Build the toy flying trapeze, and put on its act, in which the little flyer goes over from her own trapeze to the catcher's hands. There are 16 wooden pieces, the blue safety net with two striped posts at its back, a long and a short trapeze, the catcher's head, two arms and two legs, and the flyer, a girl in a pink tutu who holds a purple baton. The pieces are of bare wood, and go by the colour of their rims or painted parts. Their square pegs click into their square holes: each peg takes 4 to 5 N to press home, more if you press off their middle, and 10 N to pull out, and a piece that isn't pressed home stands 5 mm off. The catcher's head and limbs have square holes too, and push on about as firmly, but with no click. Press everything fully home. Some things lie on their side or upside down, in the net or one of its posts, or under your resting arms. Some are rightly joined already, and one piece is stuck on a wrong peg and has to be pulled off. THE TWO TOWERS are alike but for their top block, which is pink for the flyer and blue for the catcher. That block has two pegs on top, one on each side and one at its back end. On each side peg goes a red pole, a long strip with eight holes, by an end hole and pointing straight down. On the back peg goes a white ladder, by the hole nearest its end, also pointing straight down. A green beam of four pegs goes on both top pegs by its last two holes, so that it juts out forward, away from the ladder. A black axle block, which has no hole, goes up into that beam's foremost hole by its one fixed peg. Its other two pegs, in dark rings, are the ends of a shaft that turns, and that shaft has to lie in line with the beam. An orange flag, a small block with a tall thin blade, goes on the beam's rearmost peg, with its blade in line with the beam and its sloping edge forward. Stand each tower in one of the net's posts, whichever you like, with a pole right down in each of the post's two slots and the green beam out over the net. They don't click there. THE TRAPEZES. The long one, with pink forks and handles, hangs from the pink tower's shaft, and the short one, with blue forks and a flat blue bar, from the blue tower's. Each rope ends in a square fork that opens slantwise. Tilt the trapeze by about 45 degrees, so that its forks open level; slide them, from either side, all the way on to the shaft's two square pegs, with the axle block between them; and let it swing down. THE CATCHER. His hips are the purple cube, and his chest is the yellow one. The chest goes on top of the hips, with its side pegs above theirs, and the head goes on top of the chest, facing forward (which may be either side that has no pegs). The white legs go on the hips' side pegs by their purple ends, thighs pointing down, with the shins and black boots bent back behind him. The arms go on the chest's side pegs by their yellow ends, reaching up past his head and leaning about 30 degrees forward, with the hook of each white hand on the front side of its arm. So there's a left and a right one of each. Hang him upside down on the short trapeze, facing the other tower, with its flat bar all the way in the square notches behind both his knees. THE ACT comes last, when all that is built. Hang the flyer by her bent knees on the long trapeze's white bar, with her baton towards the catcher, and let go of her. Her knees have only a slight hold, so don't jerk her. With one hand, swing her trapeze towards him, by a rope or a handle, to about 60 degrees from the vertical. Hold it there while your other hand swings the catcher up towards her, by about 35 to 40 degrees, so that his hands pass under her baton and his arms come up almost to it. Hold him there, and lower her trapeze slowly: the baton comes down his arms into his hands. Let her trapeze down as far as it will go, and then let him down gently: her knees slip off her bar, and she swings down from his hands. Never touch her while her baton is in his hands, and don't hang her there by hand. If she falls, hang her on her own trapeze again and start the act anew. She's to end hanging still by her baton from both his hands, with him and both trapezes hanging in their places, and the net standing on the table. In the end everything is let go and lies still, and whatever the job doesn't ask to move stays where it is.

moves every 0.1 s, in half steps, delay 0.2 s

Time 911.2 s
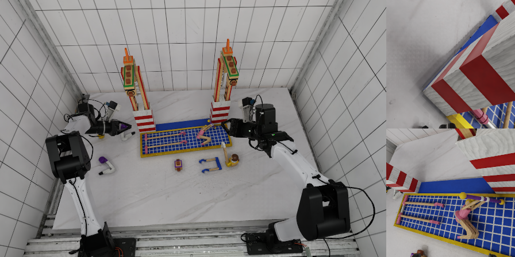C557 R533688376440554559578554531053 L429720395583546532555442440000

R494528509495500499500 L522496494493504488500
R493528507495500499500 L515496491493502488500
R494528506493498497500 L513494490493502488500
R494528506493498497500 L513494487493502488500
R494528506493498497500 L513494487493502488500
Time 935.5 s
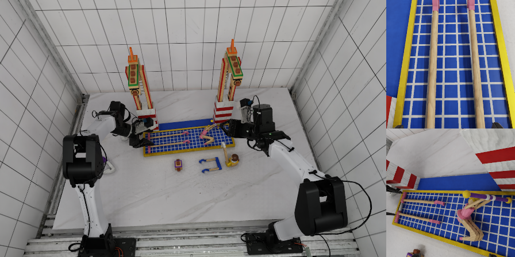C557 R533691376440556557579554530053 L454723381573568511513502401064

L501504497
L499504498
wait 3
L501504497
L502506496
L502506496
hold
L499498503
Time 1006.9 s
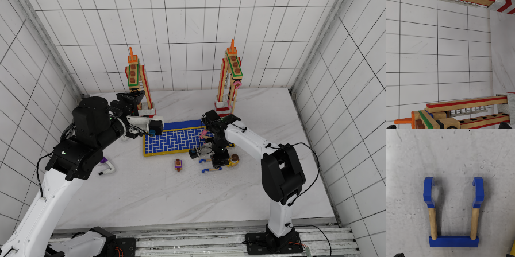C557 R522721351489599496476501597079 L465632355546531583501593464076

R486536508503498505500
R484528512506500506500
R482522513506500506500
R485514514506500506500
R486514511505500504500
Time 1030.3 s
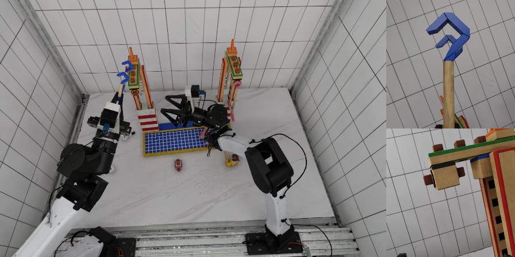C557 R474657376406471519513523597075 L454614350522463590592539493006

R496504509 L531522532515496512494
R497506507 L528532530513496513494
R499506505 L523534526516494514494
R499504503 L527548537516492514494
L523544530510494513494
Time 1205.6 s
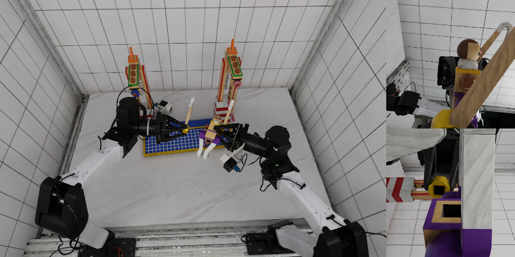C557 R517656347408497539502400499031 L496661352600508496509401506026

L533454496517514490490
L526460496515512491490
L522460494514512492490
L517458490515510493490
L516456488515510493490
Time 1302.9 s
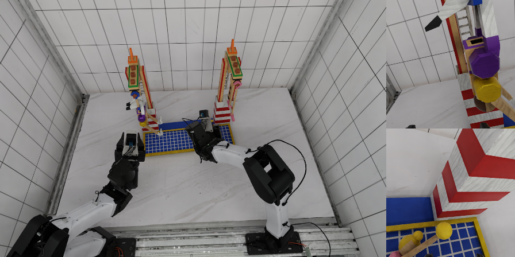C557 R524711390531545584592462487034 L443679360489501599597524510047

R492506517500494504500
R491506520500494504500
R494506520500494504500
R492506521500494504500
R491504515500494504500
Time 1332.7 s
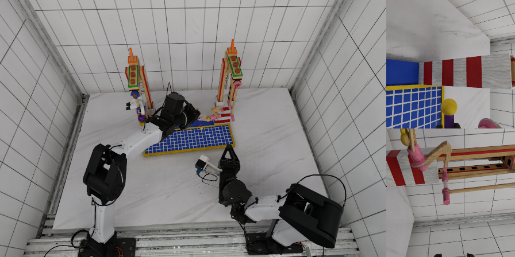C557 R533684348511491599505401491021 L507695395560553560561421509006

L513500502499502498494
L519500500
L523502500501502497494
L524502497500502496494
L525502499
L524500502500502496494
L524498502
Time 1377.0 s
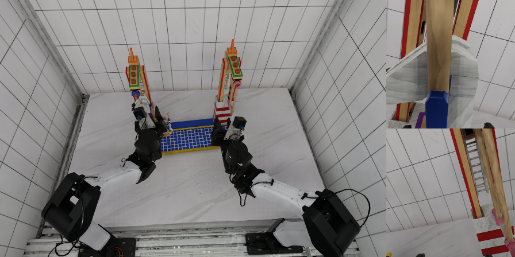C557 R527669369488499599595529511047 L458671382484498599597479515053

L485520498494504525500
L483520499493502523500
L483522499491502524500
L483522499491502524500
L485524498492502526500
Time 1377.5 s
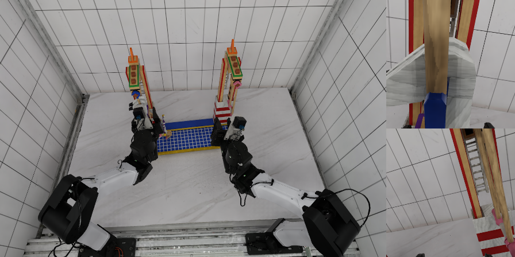C557 R527669369488499599595529511047 L455671381485497599598489515053

L485526498491502524500
L486526499491502524500
L486524499491502520500
L487522498493502519500
L490524499493500516500
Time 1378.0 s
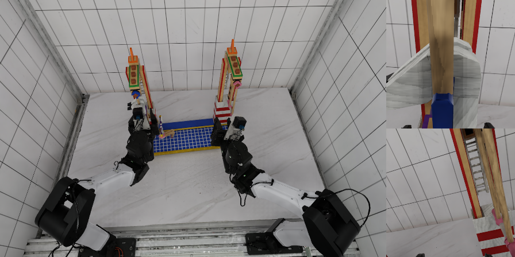C557 R527669369488499599595529511047 L453671381486497599599498514053

L493526500492500514500
L496524493493500511500
L495526484492500510500
L497526476493500507500
L500524469493500507500
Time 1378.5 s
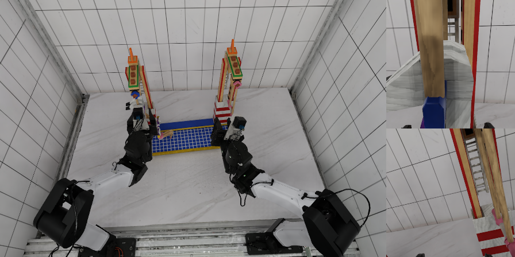C557 R527669369488499599595529511047 L452671380486497599599503514053

L502524461493500507500
L505528455493500507500
L504528465493498507500
L500530469491496508500
L499530475491496508500
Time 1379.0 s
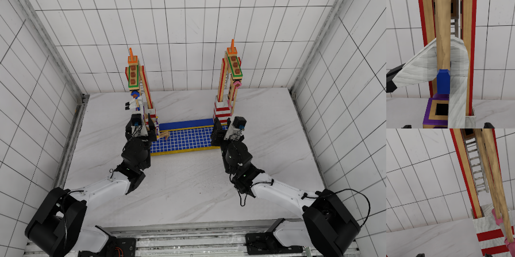C557 R527669369488499599595529511047 L452670373488496599599502512053

L499530472491496508500
L499530475491498508500
L499532479491498508500
L498534485489498509500
L501534486489498509500
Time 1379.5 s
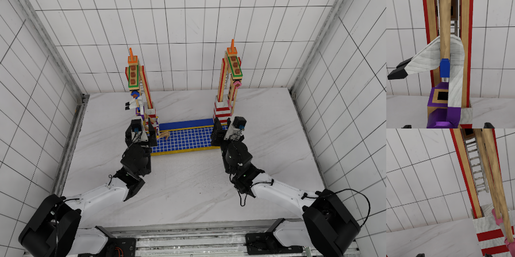C557 R527669369488499599595529511047 L453670368488495599599502513053

L501534483489498509500
L501534483489498509500
L500536488489498509500
L499536494487498510500
L499536498487498510500
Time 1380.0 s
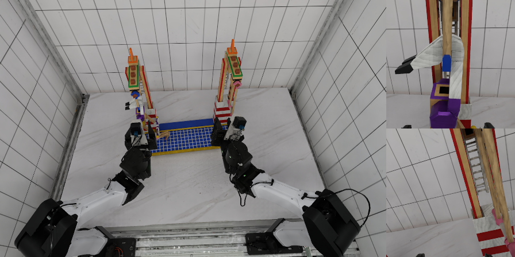C557 R527669369488499599595529511047 L453669365487495599599501513053

L499536498487498510500
L501536497489498509500
L502534499489498509500
L502534499489498509500
L500534500489498509500
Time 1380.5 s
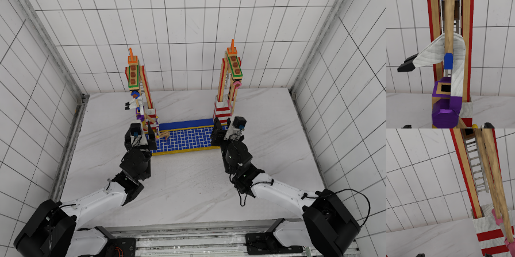C557 R527669369488499599595529511047 L453670365487495599599501513053

L500534500489500509500
L502534499489500509500
L502534499489500509500
L500534500489498509500
L500534500489498509500
L500534500489498509500
L502534499489500509500
L502534499489500509500
L502534499489500509500
L500534500489500509500
L500534500489500509500
L500530500491498508500
L500526500493498507500
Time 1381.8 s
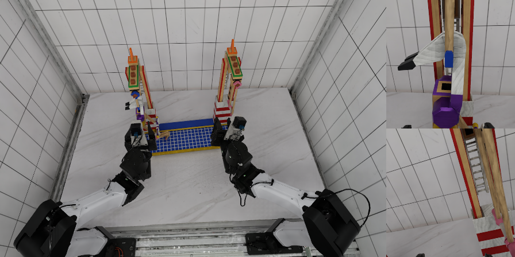C557 R527669369488499599595529511047 L453670365487496599599502514053

L500526500493498507500
L502526499493500507500
L503526501493500507500
L503526501493500507500
L503524501493500507500
L503524501493500507500
L503524501493500507500
L503524501493500507500
L503524501493500507500
L503524501493500507500
L501520502494500506500
L501516502496500505500
L501512502
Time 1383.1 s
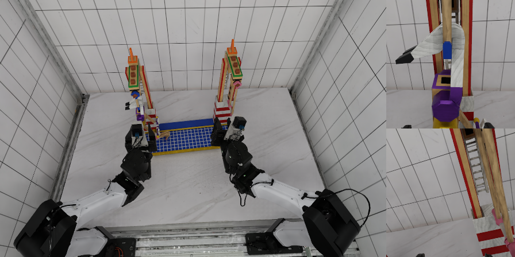C557 R527669369488499599595529511047 L453672365487498599599505513053

L501510502
L501508502
L501508502
L501508502
L501508502
L501508502
L501508502
L501506502
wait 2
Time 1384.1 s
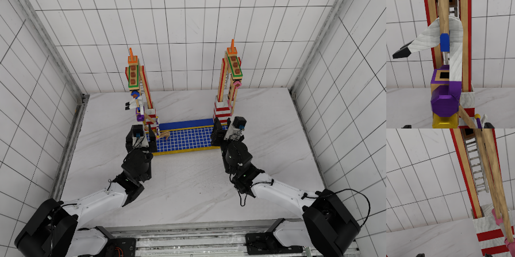C557 R527669369488499599595529511047 L453674365487499599599506513053

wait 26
R488502503497496502500 L496500509
R475506506494494501500 L493498519
R450512519486488504500 L492498526
R427516533480482505500 L490490530
R419522540475480506500 L493484530
R416534539473478505500 L498480527
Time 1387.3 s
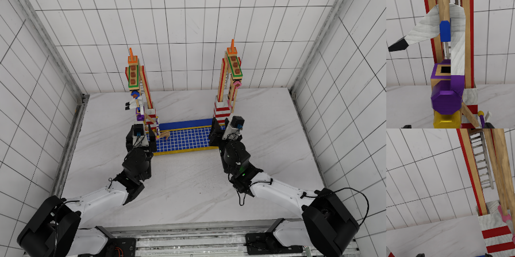C557 R520669371483503599593532515047 L451676368485501599599508514053

R416542539471478506500 L498482524
R412544540468478505500 L500482523
R435536528474482504500 L502484518
R434536526473482505500 L502484518
R431538528471482506500 L500484519505502497500
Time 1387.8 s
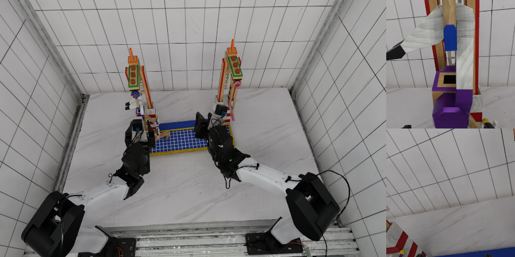C557 R506674379471517594590539520047 L450676371486501599599508514053

R420542537469482507500 L499482522
R417548537464480506500 L497482523
R417554532461478505500 L498480524505502497500
R426550529463480504500 L499478522506502499500
R432550523464480503500 L499478522506502499500
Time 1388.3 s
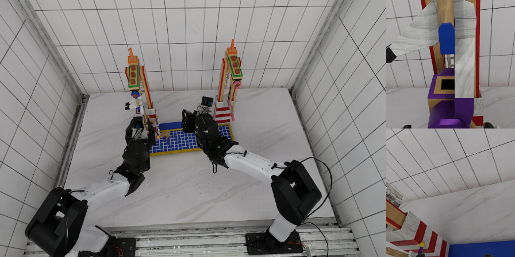C557 R493678385461529587585547523047 L450676374486502599599509514053

R442552517465482500500 L501482521505502497500
R448548515468484501500 L499482522505502497500
R459544513472486501500 L499480517507502496500
R466540509476488498500 L499480517507502496500
R474536507480488498500 L499480514507502496500
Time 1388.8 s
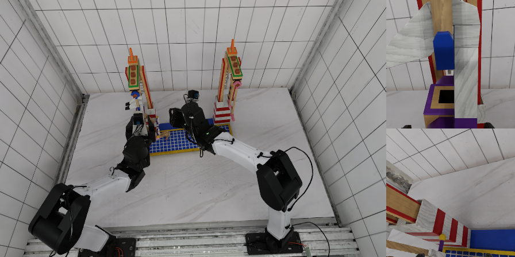C557 R480683388449542575580555523047 L450676377486502599599509513053

R478532506482490497500 L499478514507500496500
R481528507485492498500 L498478513507500496500
R483526510485492498500 L498478513507500496500
R487524510487494498500 L497480511507500496500
R492528510489494497500 L497480511507500496500
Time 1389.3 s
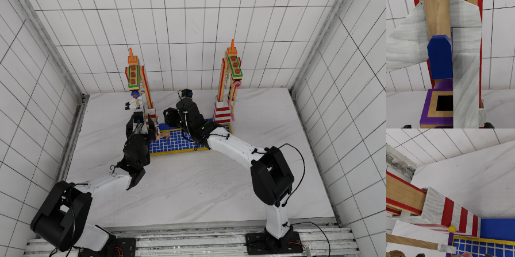C557 R475685388445548568579557524047 L450676379486502599599509513053

R494530509489494497500 L498480508507502496500
R496528509492496498500 L498478508507502496500
R497522511493498497500 L500478507507502496500
R500516512 L500478507507500496500
R500514512 L500478507507500496500
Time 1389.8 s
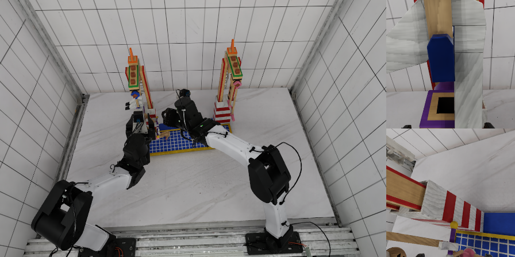C557 R474687388443551564578558524047 L450676379486502599599509513053

R501514513 L499480505507500496500
R501516513 L499480505507500496500
R501516513 L499482505507500496500
R501514513 L499482505507500496500
R501514513 L499482505507500496500
R501514513 L499480505507500496500
R501514513 L499480505507500496500
R501514513 L499482505505500497500
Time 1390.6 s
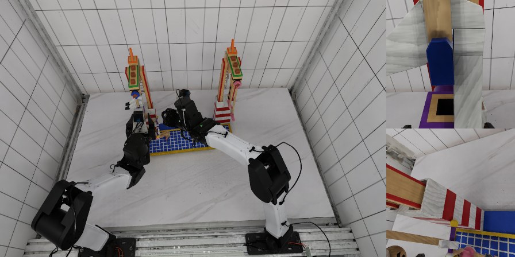C557 R474688388443551564578557524047 L450676379486502599599509513053

R503514512 L499484505505500497500
R504510510 L499484505
R501508509 L498486504
R501508509 L498486504
R501508509 L498486504
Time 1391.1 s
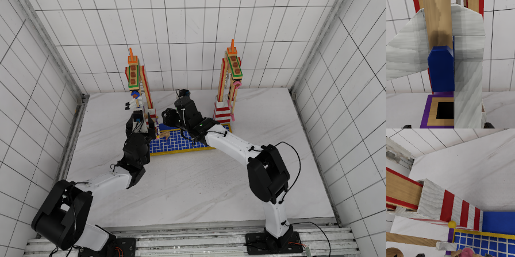C557 R474688388443552564578557523047 L450675379486501599599508513053

R501508509 L498486504
R501510509 L498486504
R501508506 L499486503
R502506503 L501488502
L501494502
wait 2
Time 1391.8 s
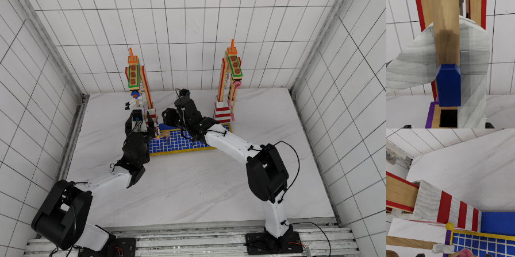C557 R474689389444552564579557523047 L450674380486500599599507514053

L501498502502502499495
L501498502502502499495
L500498500500500500495
L502500499500500500495
L502502499500500500495
L502502499500500500495
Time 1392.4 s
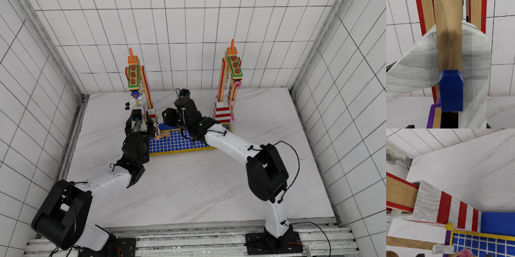C557 R474689389444552564579557523047 L450673380487499599599507513046

L502502499500500500495
L502502499500500500495
L502502499498500501495
L502502499498500501495
L502502499498500501495
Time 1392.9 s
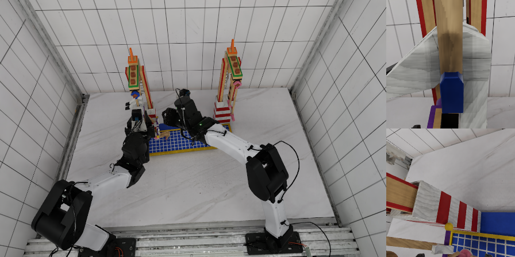C557 R474689389444553564579557523047 L450673380487499599599507513037

L502504499498500501495
L502504499498500501495
L502504499498500501495
L500504500498500501495
L502502499498500501495
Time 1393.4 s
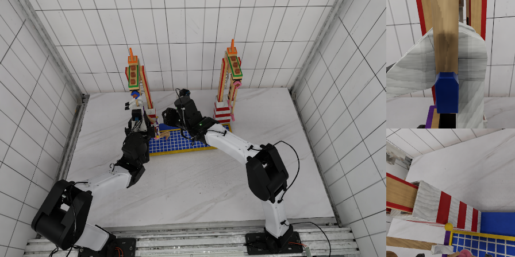C557 R474689389444553564579557523047 L450673380487499599599507513031

L502502499498500501508
hold
hold
hold
hold
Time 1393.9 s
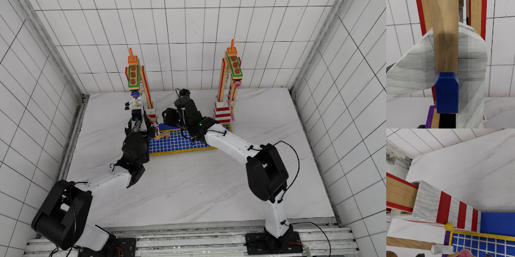C557 R474689389444553564579557523047 L450673380487499599599507513031

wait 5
L499502498497500499500
hold
L499502498496500500500
L500502496
L500502496495500499500
L500502496
L498502497
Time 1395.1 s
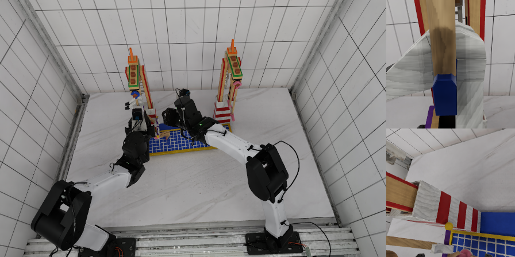C557 R474689389444553564579557523047 L450673380487500599599508513031

L498502497
L497502495496500498500
L495502496
L496502498498500501500
hold
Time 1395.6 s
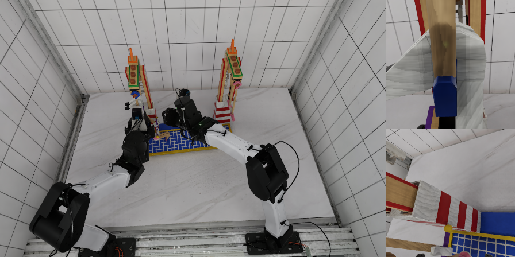C557 R474689389444553564579557523047 L449673380487502599599508513031

L499500498
L497500499499500503500
hold
L496500498499500505500
L496500498
L495500499
L495500499
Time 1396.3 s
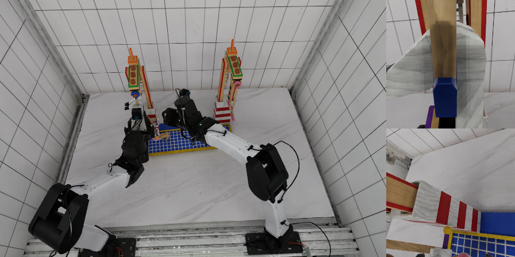C557 R474689389444553564579557523047 L449673380487503599599508513031

L495500499
L495500499
L492500498499500505500
L495500499
L495500499
hold
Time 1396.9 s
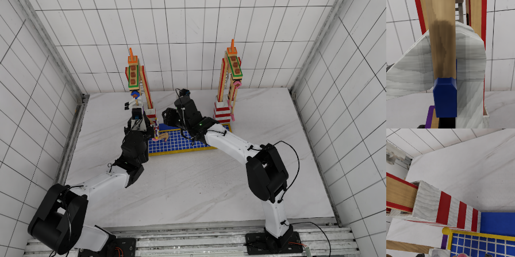C557 R474689389444553564579557523047 L449673379486503599599510513031

hold
hold
hold
hold
hold
hold
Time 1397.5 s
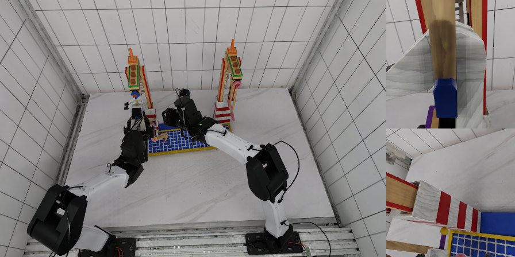C557 R474689389444553564579557523047 L449673379487503599599511513031

hold
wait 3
L500502500503500501500
hold
hold
hold
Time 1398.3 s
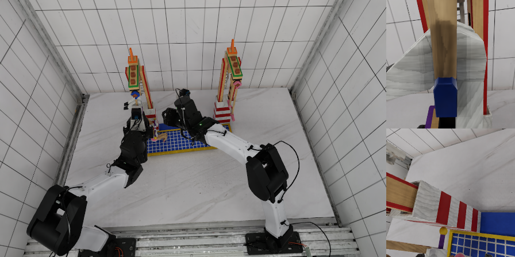C557 R474689389444553564579557523047 L448673379487503599598512513031

hold
L502500503502500499500
hold
L502500503504500500500
L502500503
L502500503
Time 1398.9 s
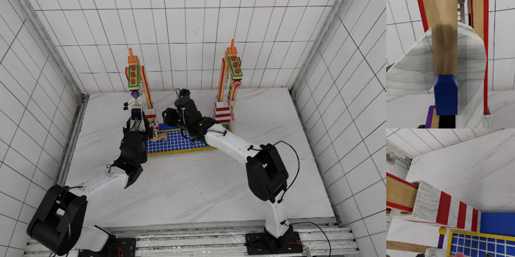C557 R474689389444553564579557523047 L448673379487502599598512513031

L502500503
L502500503
hold
L501500502503500501500
L499500503
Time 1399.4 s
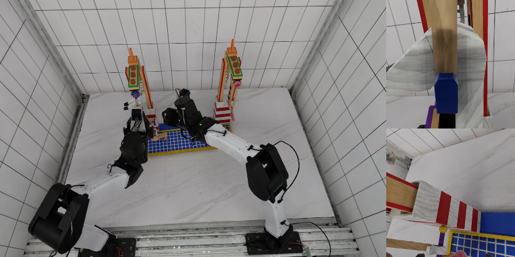C557 R474689389444553564579557523047 L448673379487500599598512513031

hold
hold
L499500503502500499500
hold
hold
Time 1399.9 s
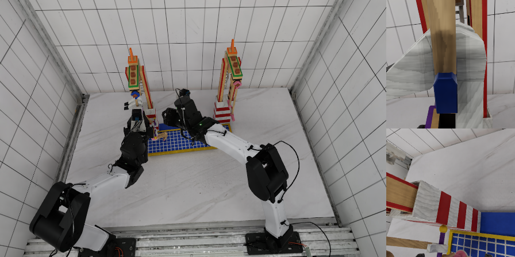C557 R474689389444553564579557523047 L448673380487499599598512513031

L500500500503500501500
L498500501
L498498501
L501500502
hold
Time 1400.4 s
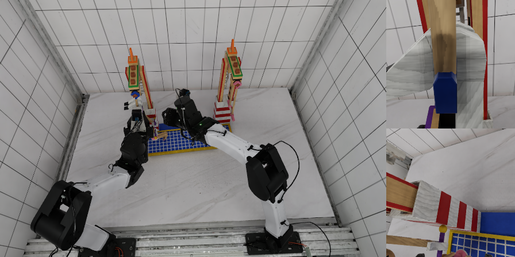C557 R474689389444553564579557523047 L448673380487498599598511514031

hold
hold
L500500500502500499500
hold
hold
hold
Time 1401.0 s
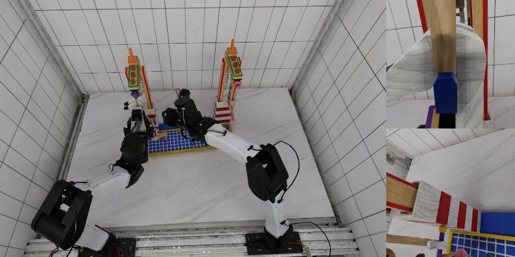C557 R474689389444553564579557523047 L448673380487497599598511514031

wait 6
L502500499
L502500499497500499500
hold
L502500499
L503500498
L503502498496500498500
L503502498
L503502498
L506502499
L506502499
L503502498
hold
